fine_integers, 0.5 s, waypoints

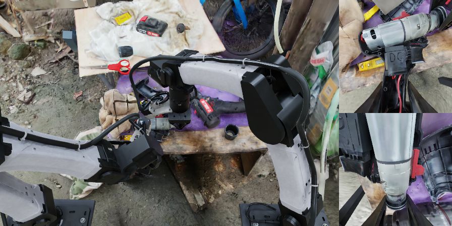R 296 -27 42, 0 -3 -100, 100 3 0, 34. L 198 85 23, 60 -15 -78, -28 -96 -3, 43. Camera -117 -5 703, 56 1 -83, 2 -100 0
29576,-2736,4193,21751,22459,-330,3365,19751,8507,2323,28738,-4187,10079,4289

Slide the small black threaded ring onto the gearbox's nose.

29365,-2253,3488,22181,22938,564,0,19739,8498,2323,28739,-4187,10084,0
